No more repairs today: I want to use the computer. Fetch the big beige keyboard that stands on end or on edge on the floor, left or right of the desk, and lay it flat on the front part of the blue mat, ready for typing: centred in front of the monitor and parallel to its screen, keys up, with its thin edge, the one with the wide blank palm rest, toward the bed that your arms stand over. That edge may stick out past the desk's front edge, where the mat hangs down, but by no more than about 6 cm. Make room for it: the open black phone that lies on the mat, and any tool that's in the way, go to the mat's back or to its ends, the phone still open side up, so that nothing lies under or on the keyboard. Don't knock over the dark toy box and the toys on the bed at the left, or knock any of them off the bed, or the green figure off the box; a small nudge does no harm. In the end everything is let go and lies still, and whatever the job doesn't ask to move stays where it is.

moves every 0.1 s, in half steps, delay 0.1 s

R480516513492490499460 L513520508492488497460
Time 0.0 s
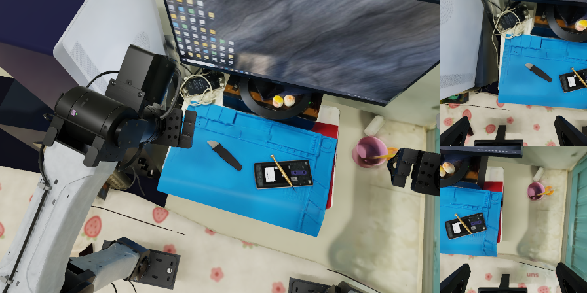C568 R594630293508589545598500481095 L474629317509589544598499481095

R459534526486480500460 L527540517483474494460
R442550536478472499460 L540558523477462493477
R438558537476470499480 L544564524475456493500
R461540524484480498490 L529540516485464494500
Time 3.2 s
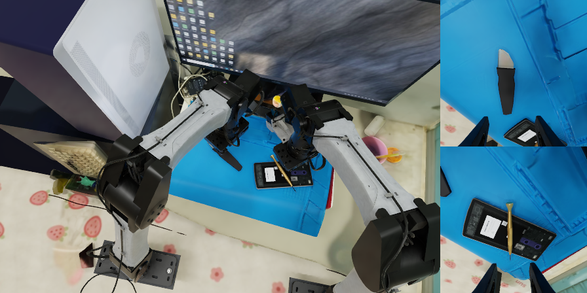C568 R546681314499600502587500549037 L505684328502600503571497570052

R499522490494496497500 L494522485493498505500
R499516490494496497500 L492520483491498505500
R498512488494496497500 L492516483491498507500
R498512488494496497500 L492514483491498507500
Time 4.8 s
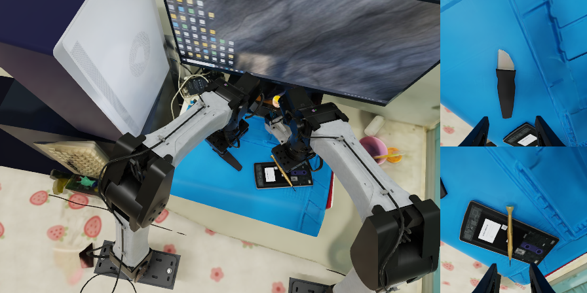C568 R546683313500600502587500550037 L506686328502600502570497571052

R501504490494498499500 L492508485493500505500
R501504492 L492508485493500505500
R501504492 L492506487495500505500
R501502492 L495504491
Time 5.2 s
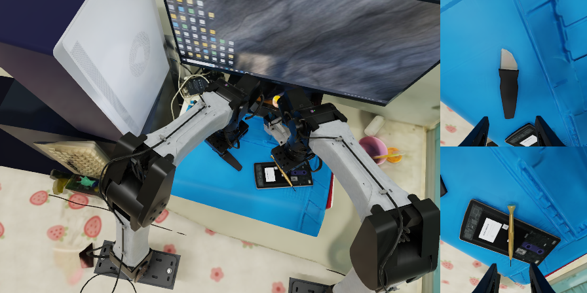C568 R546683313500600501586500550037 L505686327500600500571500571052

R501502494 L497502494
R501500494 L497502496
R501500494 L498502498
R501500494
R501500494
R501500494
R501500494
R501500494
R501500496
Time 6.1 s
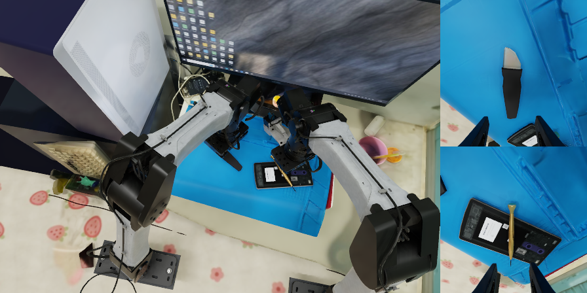C568 R546684313500600500586500550037 L505686327499600499571501571052

hold
hold
hold
hold
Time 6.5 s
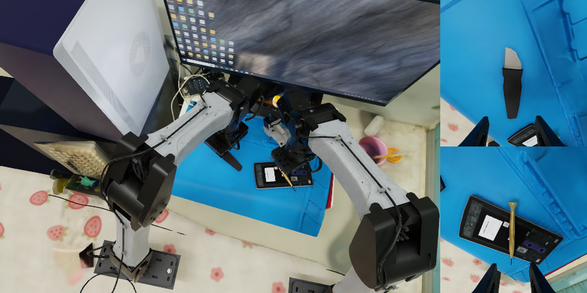C568 R546684312501600498586500551037 L505687326499600499570501571052

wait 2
R498498502
R498498502
R500498502
R497518505 L502520500
R495536507502504500500 L504538499
R495536507 L506536503
R494544503 L510536511
R495542505 L512530514507500495500
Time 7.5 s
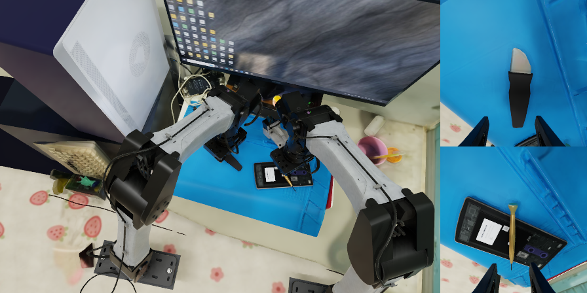C568 R546688312501600498586501551037 L504693325497600496570505571052

R495540505 L510530513507500495500
R497532505 L510520513505500495500
R497526505 L512516514505500495500
R497524505 L512514514505500495500
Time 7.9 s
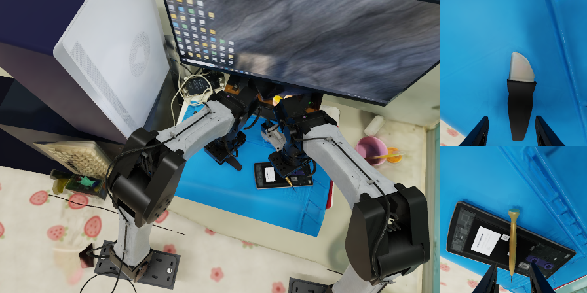C568 R546692312501600498586500551037 L504697325497600497570504571052

R496526503 L510516513505500495500
R498526500 L508518511505500495500
R498526500 L508518511505500495500
R498526500 L510516511505500495500
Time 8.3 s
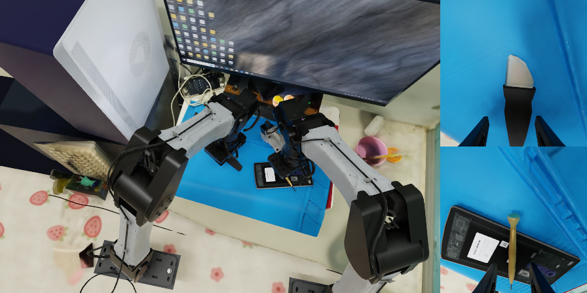C568 R545695312501600498586500551037 L504700325498600497570504571052

R496524503 L510512511
R498518500 L510508511
R498512500 L508508511
R498510498 L510508511
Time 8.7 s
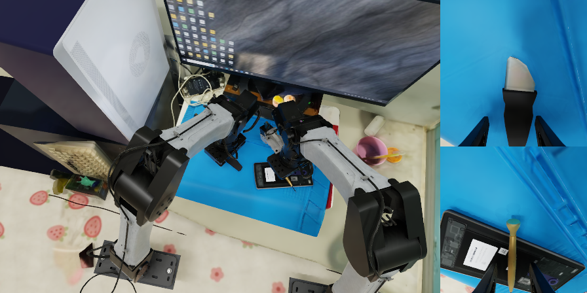C568 R545697313501600499586500551037 L504700325498600497570503571052

R498508498 L510508511
R498508498 L510508511
R498508498 L508508511
R498508498 L510508511
R498508498 L507506509
R498508498 L507508507
R499508496 L507508507
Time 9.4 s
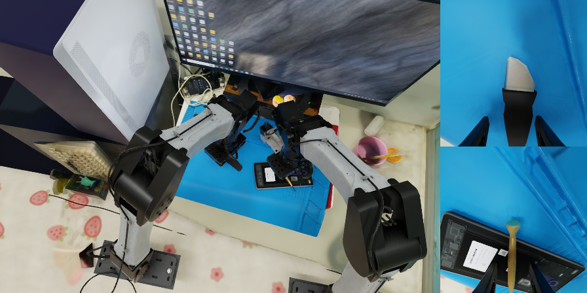C568 R545697313500600499586500550037 L504700325498600497570503571052

R500506498 L505506507
L505506507
L505508507
L505508507
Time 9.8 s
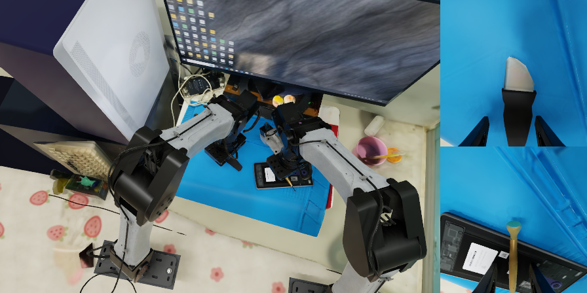C568 R545698313500600499587500549037 L504700325498600498570503571052

L505506507
L505508507
L505506507
L505506507
R500500498498500500495 L505506507502500498495
R500500500500500500495 L505506505502500498495
R500500500500500500490 L505504505502500498490
R500498500500500500490 L503502504500500500490
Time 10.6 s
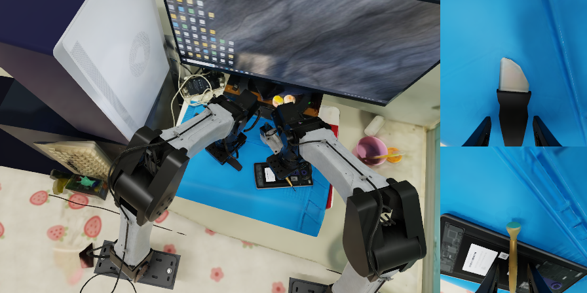C568 R545698313500600499587500549029 L505700326499600499571501571044

R500498500500500500490 L500502502500500500490
R500498500500500500490 L500502500500500500490
R500498500500500500490 L500500500500500500490
R500498500500500500491 L500500500500500500490
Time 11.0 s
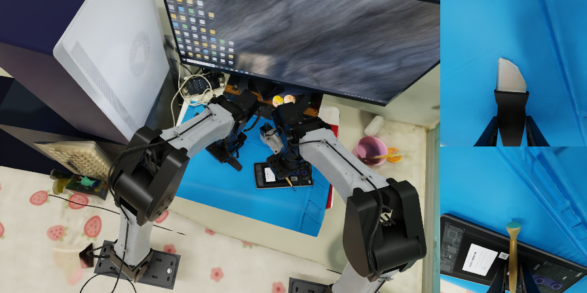C568 R545698313500600499587500549014 L505700326499600499570501571030

R500472500500500500493 L500482500500500500490
R502444500500500500495 L500466500500500500495
R521428503500514500495 L503448504500496500495
R542420510502526502495 L505430509504494497495
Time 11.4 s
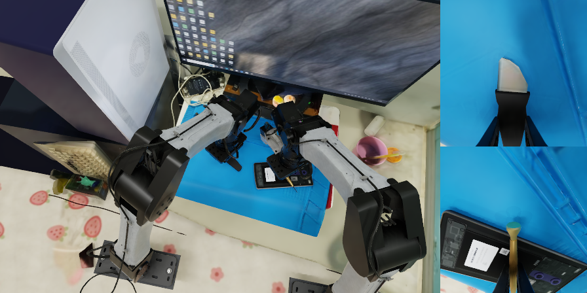C568 R545695313501600498587500549009 L505699326498600498570503571029

R564438509502540502505 L516432528511484494505
R580456511502550502500 L519444538517474492500
R582470511502554500500 L523456547521468491500
R577474516504554499500 L524466555525464490500
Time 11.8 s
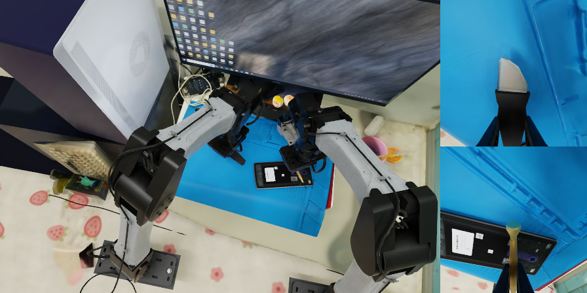C568 R556691314501600496596500528009 L507694329500600502563499578029

R575476518506556501500 L529472565529462488500
R576478522506556501500 L534478568528460486500
R578482522504556501500 L536484572528460486500
R576486524504556499500 L538490571529460488500
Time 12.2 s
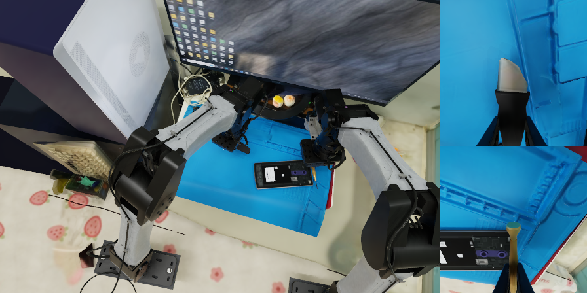C568 R568690317500600498600500500009 L510693336503599512548488587029

R551492515502538500500 L530488556525470490500
R540510509500530500500 L525494549521478491500
R531518508500524500500 L520496546519482491500
R532524510502524500500 L518502544515486492500
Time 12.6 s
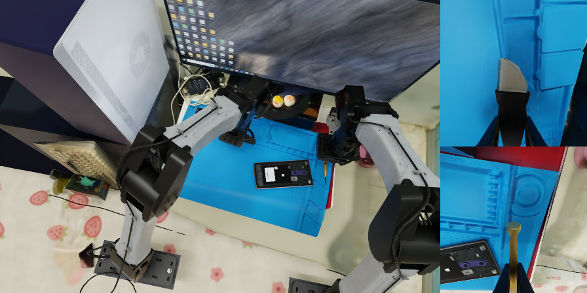C568 R575691318500600498598500482009 L513695341503598520536480591029

R530524510502520500500 L515502536513490494500
R521524507504514499500 L512500531511492494500
R513522506504508499500 L510494529511496494500
R509520505 L508496525510496497500
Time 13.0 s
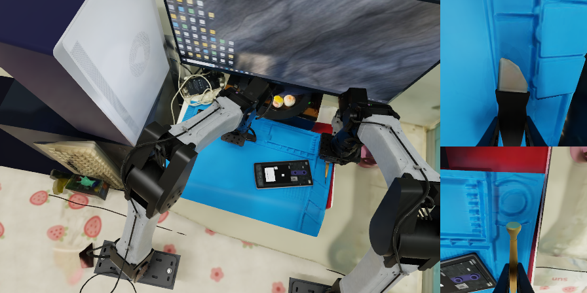C568 R578695319500600498597499475009 L514698343503597522532478592029

R509518507 L505498523508498497500
R509520507 L505502520506498497500
R509520505 L505504520506498497500
R509518505 L507506519506500497500
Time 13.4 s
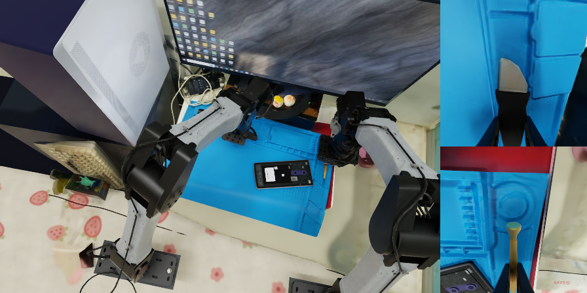C568 R578698319500600498597500474009 L514698344504597523532477592029

R509510505 L507506519506500497500
R509504505 L504506516
R508502503 L502504514
R508502503 L502496512
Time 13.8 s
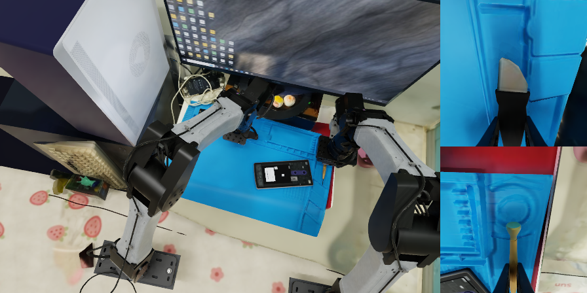C568 R578699319500600499597500474009 L515699345504597524531476592029

R508502501 L501498510
R506502501 L501498510
R506500501 L501498510
R506502499 L501498510
R506500499 L501498510
R506502499 L501498510
R506500499 L501498508
R506500499 L501498508
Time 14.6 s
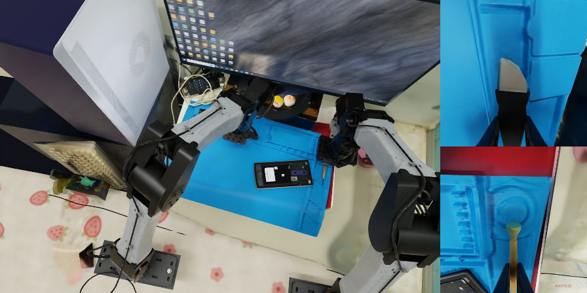C568 R578699319500600499597500474009 L515699345504597524531476592029

R506500499 L501498508
R506500499 L499498504
R506500499 L499498504
R506500499 L499498504
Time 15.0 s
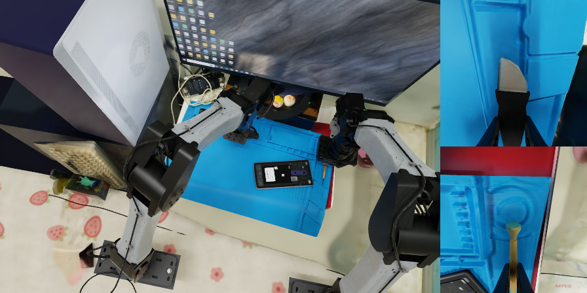C568 R578699319500600499597500474009 L515699346505597525531475592029

L499498504
L498498502
L497498505
L498498502
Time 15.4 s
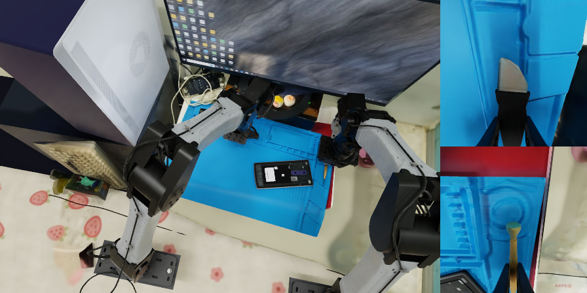C568 R579699319500600499596500473009 L515699346505597525531475592029

L498498502
L496498503
L496498503
R500500500500500500517 L496496503500500502540
R500500500500500500517 L496492503500500502540
R500500500500500500512 L495490493496500503540
R500498500 L491494481492500503530
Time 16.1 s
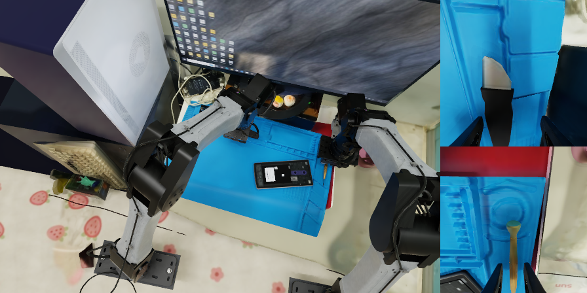C568 R579699319500600499596500473025 L516696350505595531529469590071

R500486500 L492488475488502502523
R500472500 L499482476490504501506
R498438488500498500500 L500440472494508499500
R499406476500494500500 L499400466498514498500
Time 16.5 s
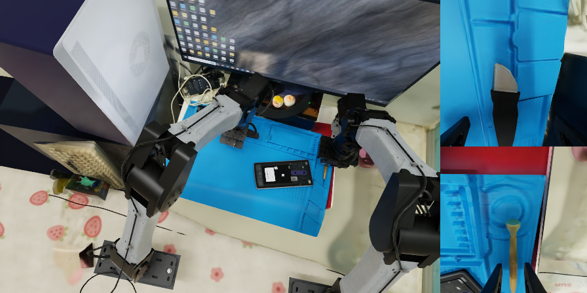C568 R579699318500600497596499473026 L514696347502596526530474592094

R505390461504484497500 L507388465500526500500
R509386448508472497500 L513384464504536499500
R512402444507468495500 L516400468504538499500
R520418439507458493500 L515424464500546502500
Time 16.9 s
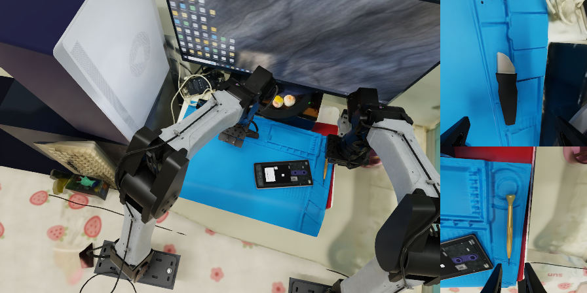C568 R580684314501600502598499480026 L515685344504596527540474588094

R526428438505452491500 L517434465501552504500
R533430445507446489500 L523438464501558504500
R536428453511442488500 L528436466503562504500
R537432459512440486500 L530438468504562501500
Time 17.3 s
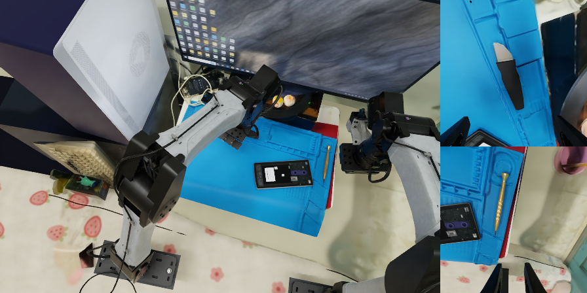C568 R585674306504600507600496501026 L517682340505597523561478576094

R537436461510438486500 L530440470504562501500
R535440465510438484500 L530444470504562501500
R532440469512438484500 L530446472504564501500
R530442472512438484500 L530452470502564502500
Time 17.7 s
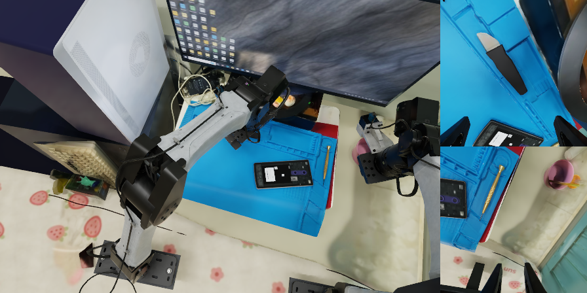C568 R592665301508598515596488525026 L521679337508597521581481556094

R528442472514438484500 L530456470503564504500
R528444472514438484500 L532462469503564504500
R525444474514436484500 L532470467503564504500
R519444477514436486500 L530480468501564506500
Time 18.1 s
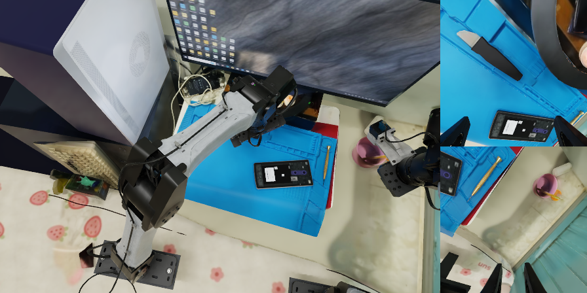C568 R600658297512597523586478547026 L525676334511597519594484530094

R514444482516434486500 L530484468499564506500
R510440484518436483500 L530486472499564506500
R510436486520436483500 L530488470499564506500
R499446496518450487500 L528488468499564506500
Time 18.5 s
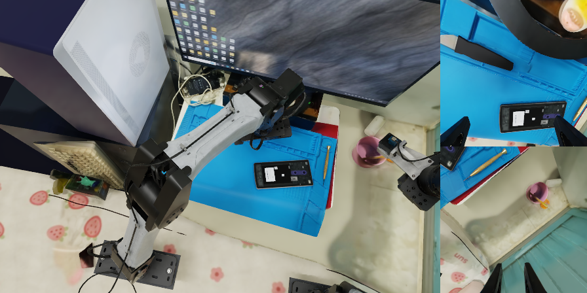C568 R605653292512594530569470565026 L529676331512598516599488502094

R492460503515464492500 L528488466499564504500
R483472506510476497500 L528488468501564504500
R483476508510484499500 L528490468501564504500
R485476506510488501500 L530490468501562504500
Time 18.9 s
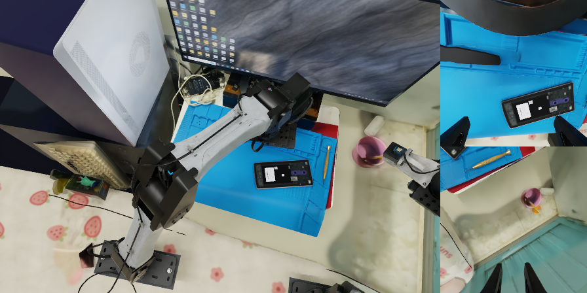C568 R606650292512593534561466572026 L533677327512599512596492474094

R485476506510490501500 L530492468501562504500
R487476506510490501500 L528492468499564504500
R487476506508492501500 L526492468499564504500
R487476506508492501500 L526492468499564504500
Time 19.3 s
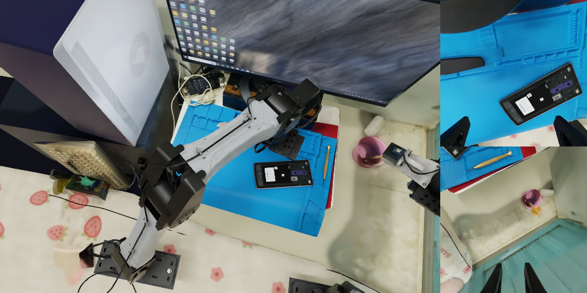C568 R605650292511593534560466573026 L536678324511599510585496447094

R487476506510492501500 L526492466498564502500
R487476506510494501500 L525492464500564502500
R487476506508494501500 L525494464498562502500
R487476506508494501500 L526494466500562502500
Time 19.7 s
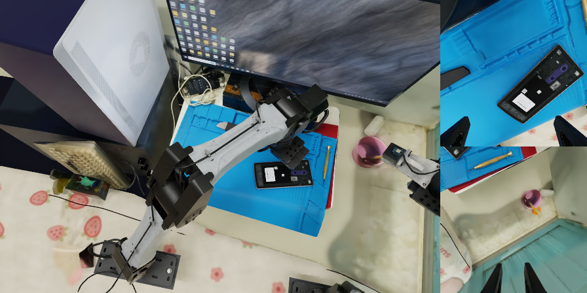C568 R605650292511593534560466573026 L540680320510599507567499425094

R489478506508494501500 L526496466498562502500
R489476506510494501500 L523496464498564502500
R489478506510494501500 L523496464498564502500
R489478506510494501500 L523498464498564502500
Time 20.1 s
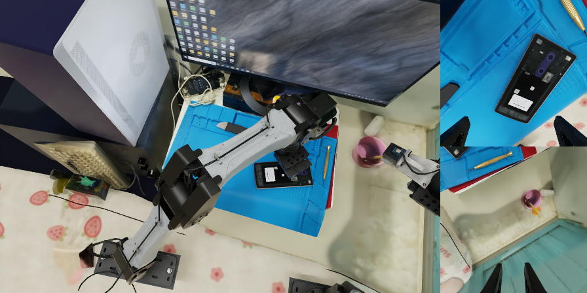C568 R605650292511593534560466573026 L543682317508600505543501410094

R487478508510494501500 L523500464498562500500
R487478508510494501500 L517496473498546498500
R487478508510494501500 L513500478498534498500
R489478506510494501500 L510502483495524497500
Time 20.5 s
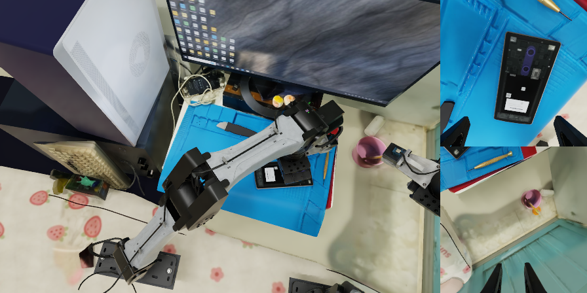C568 R605650292511593534560466573026 L545684314507600504521502402094

R489478506510494501500 L510508484496520499500
R491478505508494501500 L510512483496518499500
R491482505508494501500 L509514481496516499500
R491482505506494499500 L509514481495516497500
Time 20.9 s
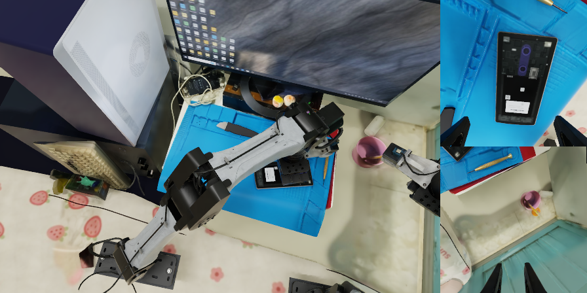C568 R605650292511593535559466573026 L545686313505600503514502401094

R491482505506496499500 L510510483495514497500
R493482505506496499500 L510504486495512497500
R493482505506496499500 L510496486497508494500
R493482505506496499500 L510494486497506494500
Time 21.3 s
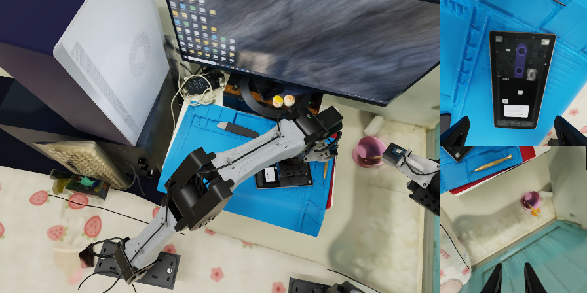C568 R605650292511593535559466573026 L545688312505600502510502400094

R493482505506496499500 L510492486497506494500
R493484505506496499500 L508490487497506494500
R493484505506496499500 L508488487495504495500
R492486503506496499500 L506488487495504497500
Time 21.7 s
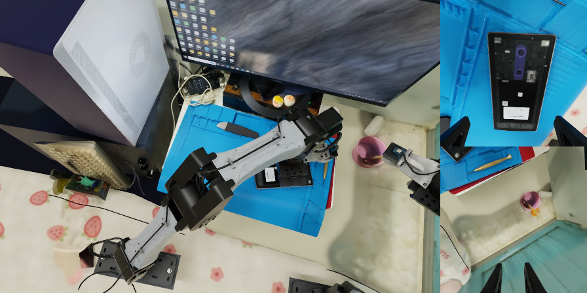C568 R605649292511593536559465573026 L545689312505600502509502400094

R492486503506496501500 L506488487495504497500
R492486503504496501500 L509488489497504494500
R492488503504496501500 L511488488497504494500
R494488503 L511488488497504494500
R494492503 L508488487495504495500
